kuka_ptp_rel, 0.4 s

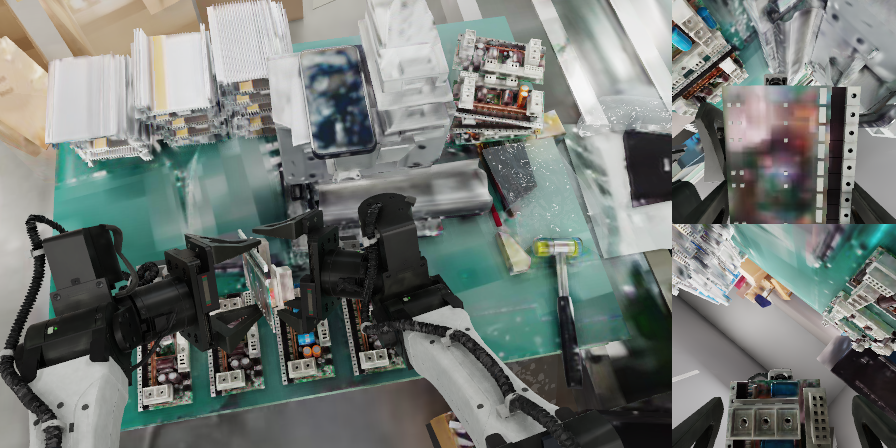R joints 10 80 34 13 -55 110, 303 34 154, 34 88 -32, -77 7 -63, 93. L joints 9 73 51 -43 61 -72, 276 46 201, 33 -84 -43, 76 -4 65, 77. Camera 62 -15 802, 40 -7 -91, -16 -99 0

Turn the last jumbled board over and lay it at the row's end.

R: PTP_REL {A1 1.42, A2 -0.05, A3 0.26, A4 0.37, A5 1.26, A6 0.97}
R: GRIP(93.9)
L: PTP_REL {A1 0.00, A2 0.00, A3 0.00, A4 0.24, A5 0.00, A6 -0.11}
L: GRIP(56.4)
